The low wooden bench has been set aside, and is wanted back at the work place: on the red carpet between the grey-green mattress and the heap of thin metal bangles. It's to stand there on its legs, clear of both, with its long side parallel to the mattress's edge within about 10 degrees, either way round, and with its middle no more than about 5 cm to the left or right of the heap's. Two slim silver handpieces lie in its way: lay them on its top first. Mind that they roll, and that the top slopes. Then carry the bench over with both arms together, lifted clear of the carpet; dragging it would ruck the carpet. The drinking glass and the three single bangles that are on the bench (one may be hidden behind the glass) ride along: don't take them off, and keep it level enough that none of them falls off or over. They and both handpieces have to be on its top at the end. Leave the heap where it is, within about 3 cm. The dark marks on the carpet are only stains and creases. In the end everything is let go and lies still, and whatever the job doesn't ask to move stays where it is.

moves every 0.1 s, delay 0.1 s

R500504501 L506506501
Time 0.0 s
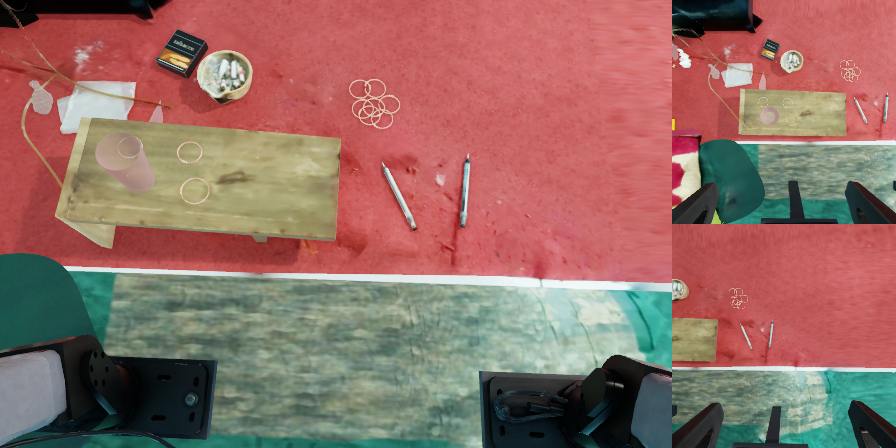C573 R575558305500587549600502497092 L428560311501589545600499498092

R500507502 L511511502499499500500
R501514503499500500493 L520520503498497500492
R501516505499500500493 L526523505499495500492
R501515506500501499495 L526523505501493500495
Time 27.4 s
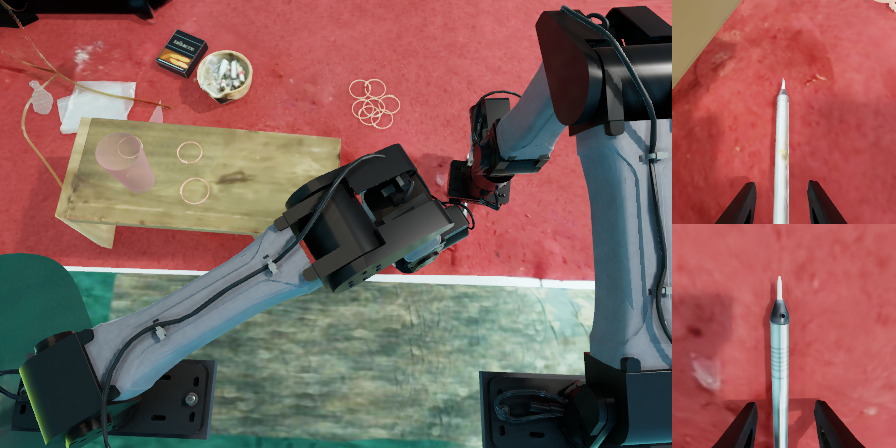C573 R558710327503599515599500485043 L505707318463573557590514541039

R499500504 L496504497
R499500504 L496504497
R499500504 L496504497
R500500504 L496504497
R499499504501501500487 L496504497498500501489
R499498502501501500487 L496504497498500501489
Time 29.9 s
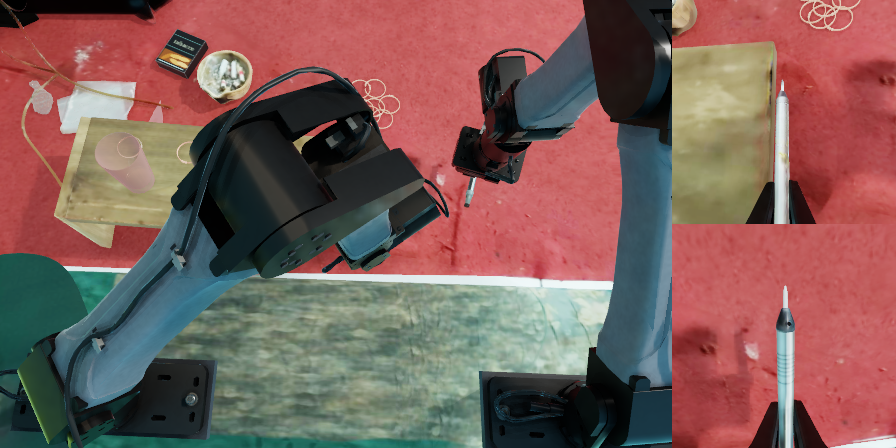C573 R555686330503598517595502468011 L497679315489581557598520491011

R473463486495513500490 L499466524503532487490
R471467485495513500490 L496472524504532487490
R480475486496511500490 L509472523506526486490
R479477489496511499490 L512469526508527485490
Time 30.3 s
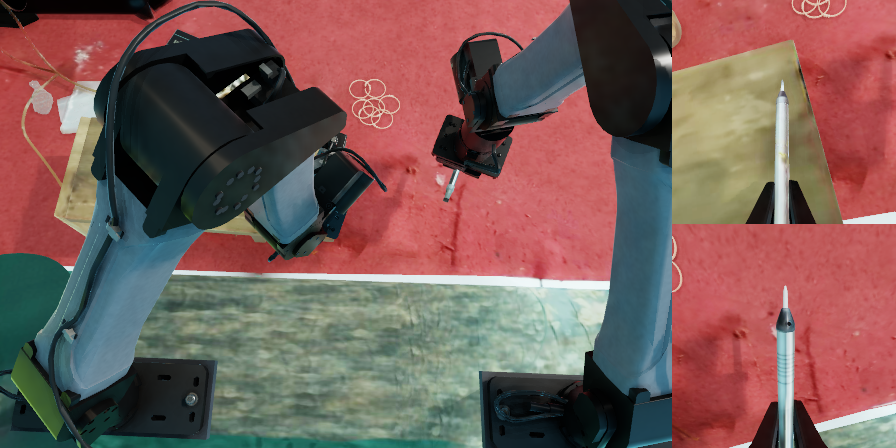C573 R545679327503599514591503459011 L483679316502586550594516469011

R476478492497512499490 L510467528509529484490
R479478495498509499490 L511468525509524485490
R472478498500509500490 L503469527509525486490
R470480499500511500490 L501469527508528486490
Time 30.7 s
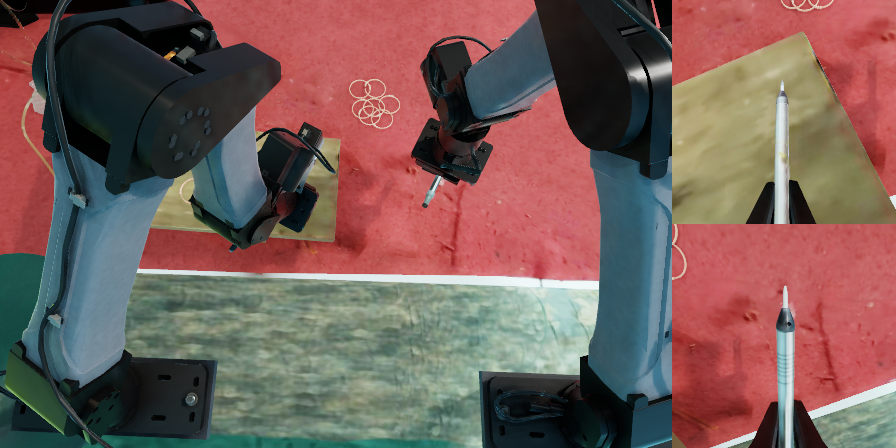C573 R538678324504599511587501451011 L477679319516587546587509452011

R476480500500510499490 L507470522508525487490
R474482500500509499490 L500470523509525488490
R478485497499510499490 L500472520508527489490
R481487495498509498490 L501472519508526489490
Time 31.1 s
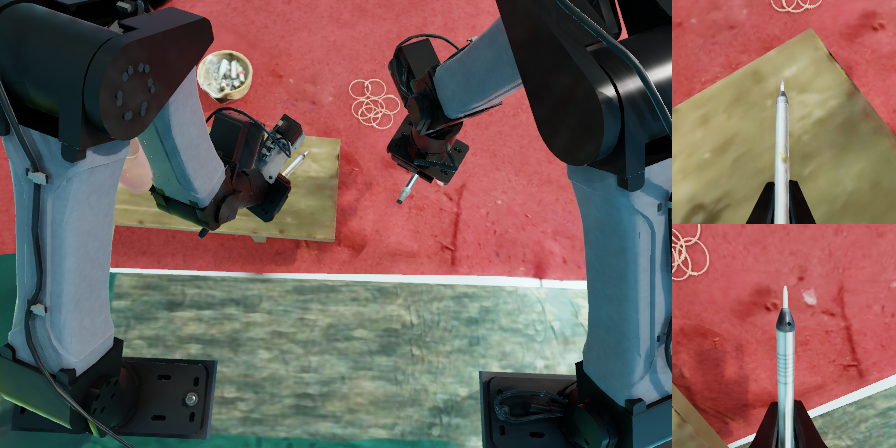C573 R529676325504599512583503444011 L471678322530586540578503437011

R484489494498507498490 L499473520507523491490
R489491493497506497490 L505473521508522491490
R494493492497505497490 L507473520508520491490
R497494492497504497490 L506473519507517491490
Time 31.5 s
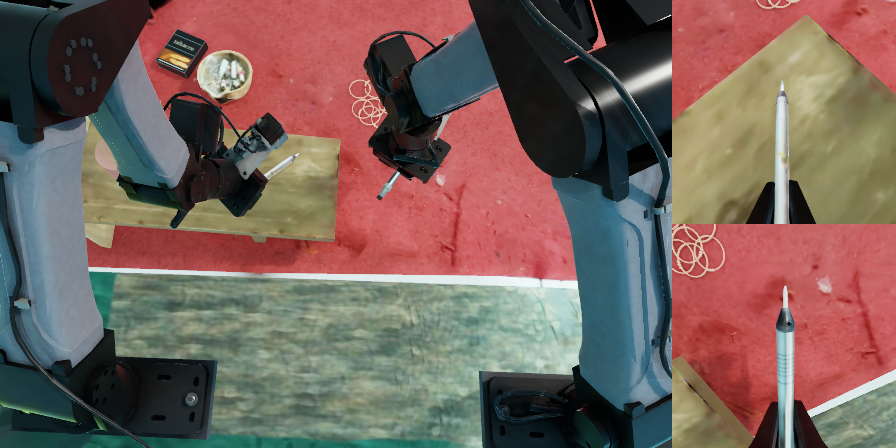C573 R523674326503599512580505440011 L464678324538586535568500426011

R498496491496503497490 L507474517507515492490
R499496491496503497490 L510474517507513492490
R498496492497502497490 L510474517507512493490
R498497491496502497490 L508474518507511493490
